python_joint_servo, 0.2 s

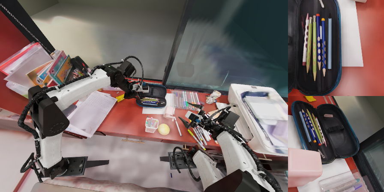R joints -41 56 22 -27 -69 -100, 234 -325 143, 75 59 -31, 63 -47 62, 93. L joints -40 126 114 -56 27 53, 340 -60 139, -4 -56 -83, -99 14 -5, 16. Camera 17 -62 637, 55 -6 -83, -5 -100 4
right.servo_j([-0.718, 0.980, 0.383, -0.472, -1.212, -1.743])
right.gripper.move(0.093)
left.servo_j([-0.705, 2.199, 1.988, -0.976, 0.471, 0.933])
left.gripper.move(0.016)

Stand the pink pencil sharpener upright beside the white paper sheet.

finish()
